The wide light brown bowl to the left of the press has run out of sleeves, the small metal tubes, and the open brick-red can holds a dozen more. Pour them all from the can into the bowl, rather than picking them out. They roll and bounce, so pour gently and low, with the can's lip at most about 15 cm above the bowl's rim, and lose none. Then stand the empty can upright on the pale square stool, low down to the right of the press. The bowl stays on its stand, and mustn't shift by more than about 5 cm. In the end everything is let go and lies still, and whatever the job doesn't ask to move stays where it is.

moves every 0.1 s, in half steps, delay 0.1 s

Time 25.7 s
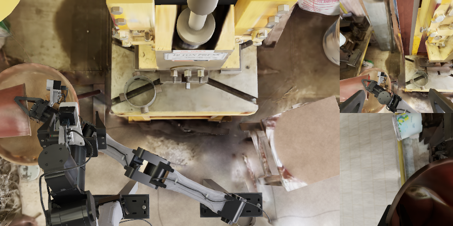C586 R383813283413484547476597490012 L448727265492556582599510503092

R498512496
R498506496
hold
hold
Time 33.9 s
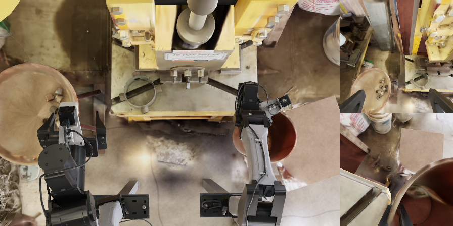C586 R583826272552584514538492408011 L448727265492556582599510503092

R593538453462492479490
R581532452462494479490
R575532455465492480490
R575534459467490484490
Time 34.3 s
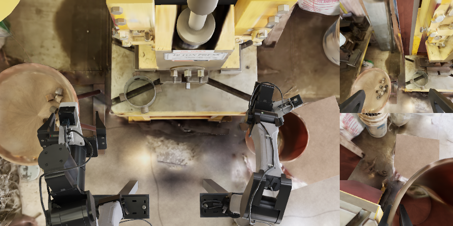C586 R594831272556582511536488408011 L448727265492556582599510503092

R583544460469490486490
R569538455467492488490
R561542460469490490490
R560544468474488494490
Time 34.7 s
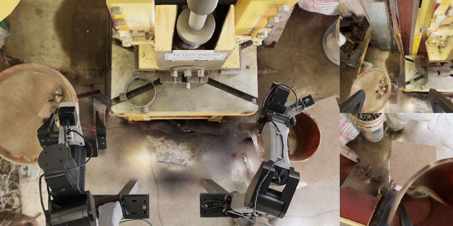C586 R606836271559580510535485408011 L448727265492556582599510503092

R568554469477488494490
R556546464476490496490
R552548466478490496490
R554548472480488495490
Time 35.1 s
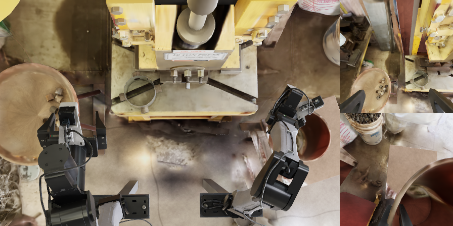C586 R617842271560579510536485408011 L448727265492556582599510503092

R564556475484486497490
R548546469482490497490
R546548469484488497490
R546550475486486495490
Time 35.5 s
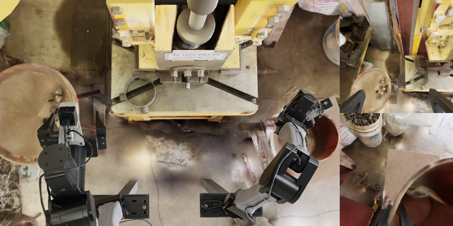C586 R627848271561578513537486408011 L448727265492556582599510503092

R557564478488484497490
R546556473486488497490
R544558473488488497490
R543556483492484495490
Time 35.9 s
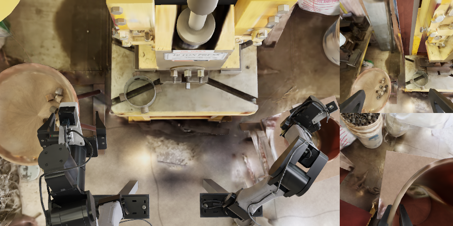C586 R635857269561578515539487409011 L448727265492556582599510503092

R549564486496482496490
R537550485494486496490
R529546488494486496490
R524536496496486494490
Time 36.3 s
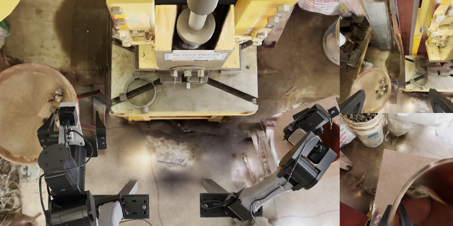C586 R640867266560578519543489410011 L448727265492556582599510503092

R520538501498486494490
R516538497496488496490
R517532491494490496490
R517524491494492494490
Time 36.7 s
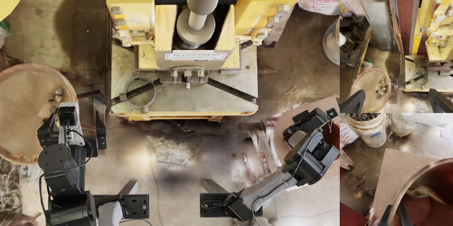C586 R642874266559577524546492412011 L448727265492556582599510503092

R516516495494492494490
R512516495492492495490
R508518495490494497490
R508518493490494497490
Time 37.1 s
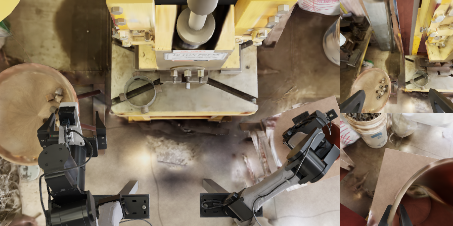C586 R643877266559576526547493412011 L448727265492556582599510503092

R505518492490496497490
R505520492490496497490
R503520490490496499490
R501520490490496501490
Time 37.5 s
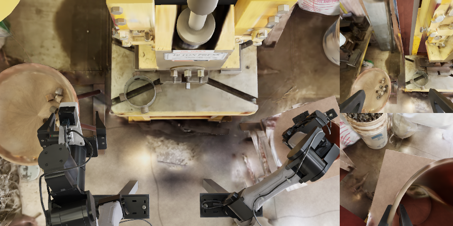C586 R643877267560575527548493413011 L448727265492556582599510503092

R501520488490496501490
R501520488490496501490
R501518488490496501490
R501518488490496501490
R499518488490498501490
R497518486490498501490
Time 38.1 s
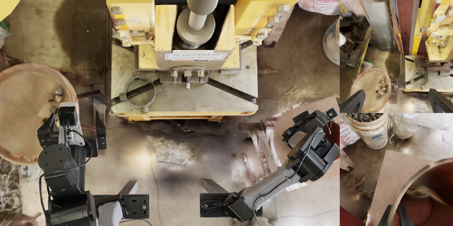C586 R644878267560575527549492413011 L448727265492556582599510503092

R497516486492500503490
R495514486492500503490
R495514486492500503490
R497508490496500502540
R498502496498500500540
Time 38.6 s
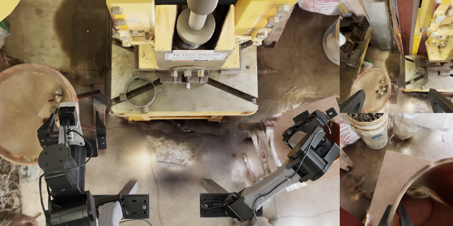C586 R644878267561575527550491414016 L448727265492556582599510503092

R496502494498500502540
R490504495496500504516
R483492493494500506509
R479480489494500506500
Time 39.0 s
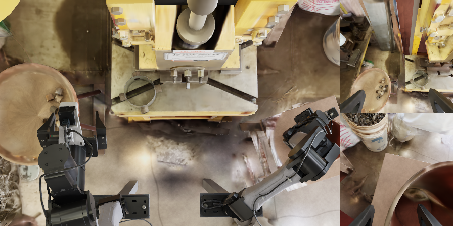C586 R646877268562573528549491413063 L448727265492556582599510503092

R473448486494500506500
R465418482494500506500
R463394483494500506500
R463390483494500506500
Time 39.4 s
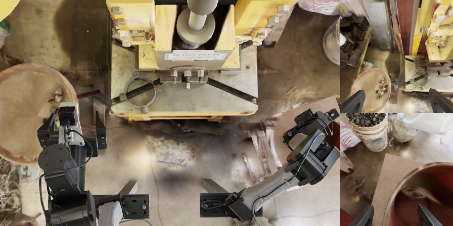C586 R645870267563573528549492413064 L448727265492556582599510503092

R460436479491500511500
R456482475487500513500
R456516473483500517500
R454522471483500517500
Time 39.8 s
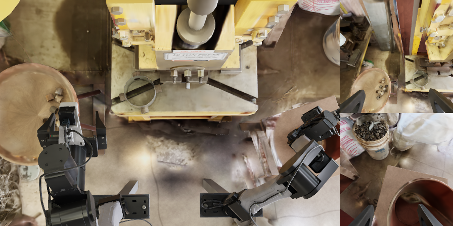C586 R645857268565569531549493413064 L448727265492556582599510503092

R460516477485502515500
R462512479487502513500
R469506482491502511500
R481500485494502506500
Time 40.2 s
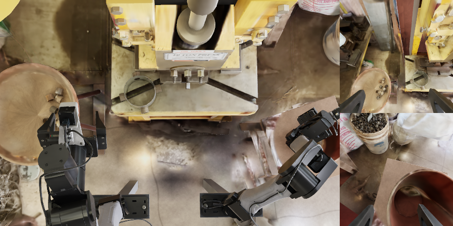C586 R642859266562574528550491414064 L448727265492556582599510503092

R491500491
R495502492
R496504496
R498502498
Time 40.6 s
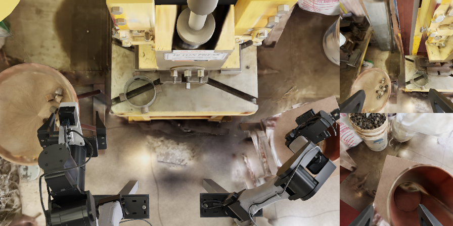C586 R640859265560575526549490414064 L448727265492556582599510503092

hold
hold
hold
hold
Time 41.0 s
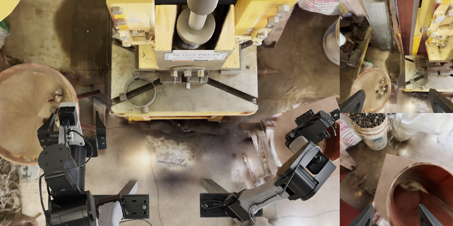C586 R640859264560576526549490413064 L448727265492556582599510503092

hold
hold
hold
hold
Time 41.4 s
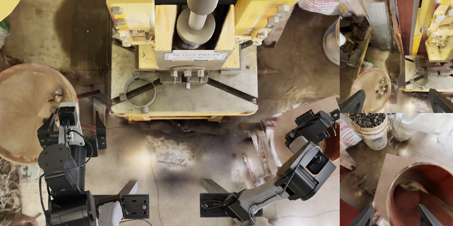C586 R640859264560576525549490413064 L448727265492556582599510503092

hold
hold
hold
hold
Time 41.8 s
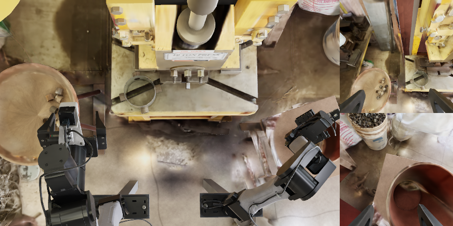C586 R640859264560576525549490413064 L448727265492556582599510503092

hold
hold
hold
hold
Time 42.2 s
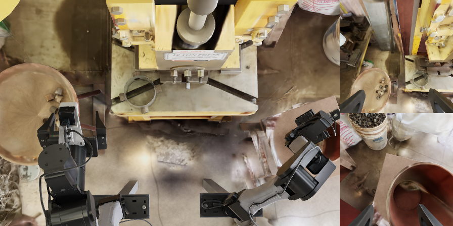C586 R640859264560576525549490413064 L448727265492556582599510503092

done
